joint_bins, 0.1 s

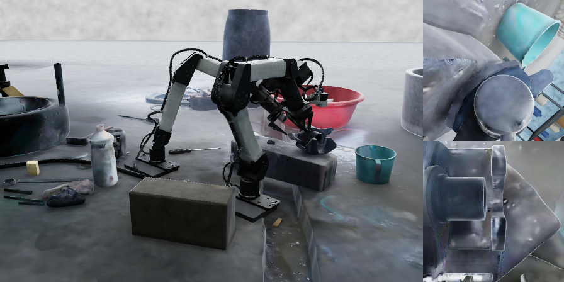R joints -4 63 64 -66 12 27, 243 -282 207, 39 -23 -89, -55 -84 -3, 33. L joints -41 110 86 -17 29 -95, 342 -180 184, 18 -80 -57, 57 -39 72, 90. Camera -885 -864 558, 71 64 -31, 67 -74 0

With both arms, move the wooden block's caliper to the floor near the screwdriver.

127 128 127 134 125 124 89 128 128 128 128 128 128 241
